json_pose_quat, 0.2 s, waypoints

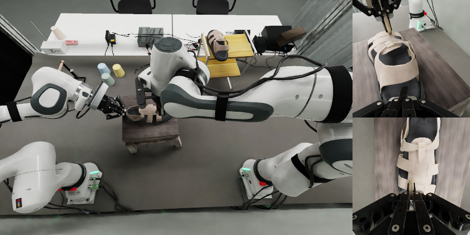R 269 55 343, -5 15 -99, 99 17 -2, 5. L 270 215 304, -20 -76 -62, -96 28 -2, 1. Camera -22 -8 932, 40 -3 -92, -2 -100 2
{"right": {"position": [0.269, 0.055, 0.343], "rotation": [0.069, -0.643, -0.762, -0.042], "gripper": 0.005}, "left": {"position": [0.270, 0.215, 0.304], "rotation": [0.343, 0.537, -0.721, 0.272], "gripper": 0.001}}

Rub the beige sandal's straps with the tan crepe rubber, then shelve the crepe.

{"right": {"position": [0.268, 0.040, 0.336], "rotation": [0.060, -0.645, -0.761, -0.047], "gripper": 0.000}, "left": {"position": [0.272, 0.217, 0.275], "rotation": [0.333, 0.548, -0.725, 0.251], "gripper": 0.000}}
